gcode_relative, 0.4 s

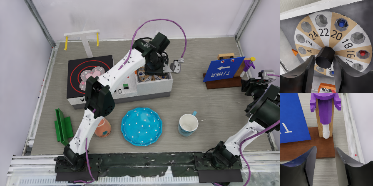R 369 -508 86, 99 0 -13, 0 -100 -1, 32. L 406 -38 143, 28 -29 -91, -93 15 -34, 32. Camera -193 7 938, 51 2 -86, -1 -100 -3

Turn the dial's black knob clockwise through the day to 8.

T1 G91 G1 X0.0 Y0.0 Z0.0 A0.0 B0.0 C0.0 S32.2
T2 G91 G1 X-0.7 Y0.3 Z-0.7 A16.1 B-0.5 C-40.0 S20.0
